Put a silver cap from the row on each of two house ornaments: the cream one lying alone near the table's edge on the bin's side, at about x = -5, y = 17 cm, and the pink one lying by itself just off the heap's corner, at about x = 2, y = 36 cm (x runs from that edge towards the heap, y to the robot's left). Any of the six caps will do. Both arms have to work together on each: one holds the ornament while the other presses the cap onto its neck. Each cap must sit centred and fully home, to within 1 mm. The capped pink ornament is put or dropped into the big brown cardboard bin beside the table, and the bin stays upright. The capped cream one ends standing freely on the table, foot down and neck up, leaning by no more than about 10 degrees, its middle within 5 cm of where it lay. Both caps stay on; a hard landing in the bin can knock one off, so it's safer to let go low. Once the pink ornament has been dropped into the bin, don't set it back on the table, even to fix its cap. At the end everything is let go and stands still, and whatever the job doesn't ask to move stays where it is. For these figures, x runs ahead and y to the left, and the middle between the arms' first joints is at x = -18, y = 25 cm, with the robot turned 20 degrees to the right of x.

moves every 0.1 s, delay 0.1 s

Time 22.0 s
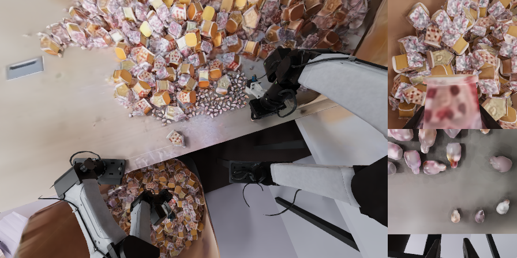C578 R566621285504598482596502530026 L467707178533591475431505428056

R500499503 L487502485495507502490
L487502486496507503490
L486502487496507503490
L486503488496507503490
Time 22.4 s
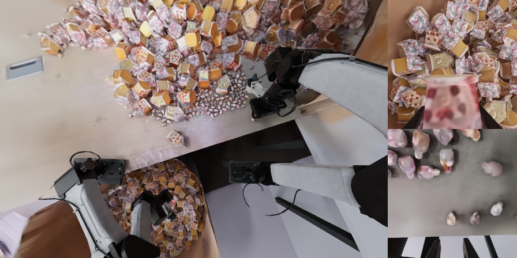C578 R567621285505599484595501530026 L467707177533591474431505428056

L487503490497507503490
L491502492498505502490
L496500495498503502490
L498499497
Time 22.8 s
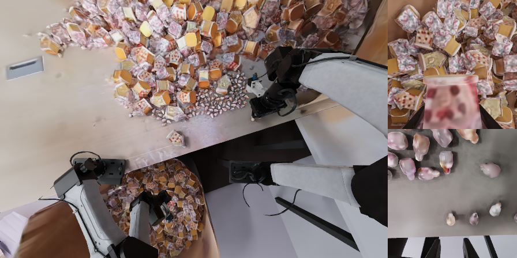C578 R567621286505599484595500530026 L463707175530591471427502431056

hold
hold
L502499500
L502499500
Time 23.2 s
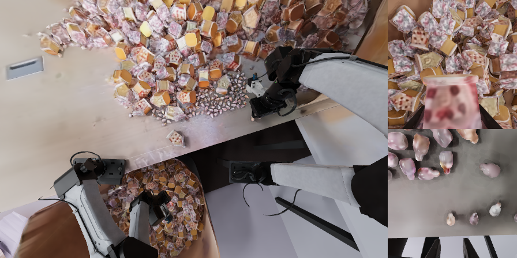C578 R567621286505599484595500530026 L463707175529591470426501432056

hold
L501503500
L501507500
L501518500
L499528502
L497539504
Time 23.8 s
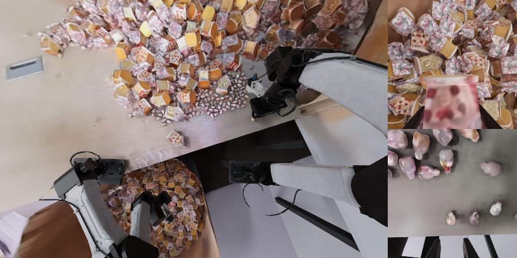C578 R567621285505599483596501530026 L464711174529590469426501432056

L496543505
L497545504
L498544504
L499540503
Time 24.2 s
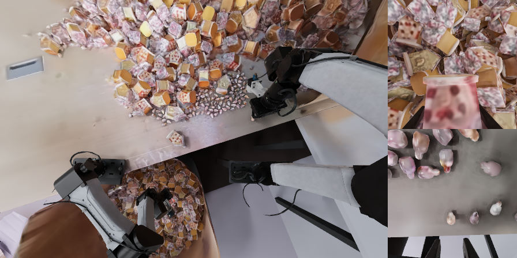C578 R567621285505599483596501529026 L463726174529591469426501432056

L498537504
L497527504
L495521506
L496511506503500501526
